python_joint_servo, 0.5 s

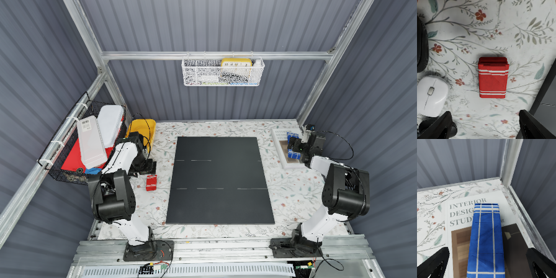R joints -17 100 55 14 -2 -2, 472 -437 131, 83 -21 -51, -24 -97 0, 89. L joints 10 99 75 -65 -4 4, 307 363 94, 0 4 -100, 11 -99 -4, 78. Camera -113 67 887, 63 -2 -78, -2 -100 1
right.servo_j([-0.296, 1.746, 0.961, 0.246, -0.035, -0.028])
right.gripper.move(0.089)
left.servo_j([0.167, 1.729, 1.313, -1.141, -0.065, 0.065])
left.gripper.move(0.078)

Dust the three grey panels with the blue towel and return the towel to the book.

right.servo_j([-0.292, 1.856, 0.977, 0.335, -0.033, -0.020])
left.servo_j([0.167, 1.729, 1.313, -1.141, -0.065, 0.061])
